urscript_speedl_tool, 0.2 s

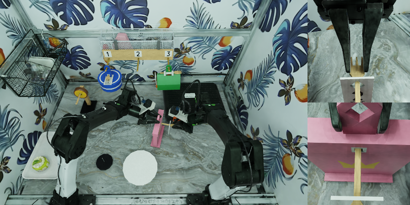R 104 743 453, -71 68 16, 21 -1 98, 20. L 18 721 474, 94 26 -23, -24 1 -97, 31. Camera 898, 0 78 63, 100 0 0

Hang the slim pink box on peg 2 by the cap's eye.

speedl(in_tool([0.022, 0.004, 0.023, -0.01, 0.01, 0.03]), a=5) # right
rq_move(232) # right
speedl(in_tool([0.000, 0.000, 0.000, 0.00, 0.00, 0.00]), a=5) # left
rq_move(190) # left
